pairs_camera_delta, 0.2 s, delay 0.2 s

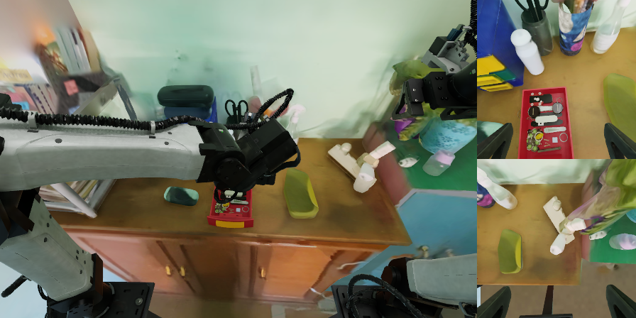R 371 -90 424, 3 27 96, 100 2 -4, 94. L 18 9 524, 8 -8 99, 99 13 -6, 94. Camera 564, -1 -70 -72

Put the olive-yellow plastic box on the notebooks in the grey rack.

L: position x=+47 y=+21 z=+4 rotation rx=+7.7 ry=+0.4 rz=-2.0
